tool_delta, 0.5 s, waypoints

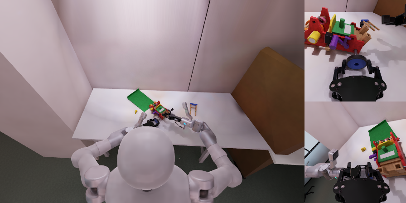R 90 963 653, -86 13 49, 45 63 63, 43. L 15 1078 657, 77 27 58, 63 -26 -73, 54. Camera 1109, -1 78 63, 100 1 0

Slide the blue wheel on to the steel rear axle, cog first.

R500537488482503465491 L500499500500500500488
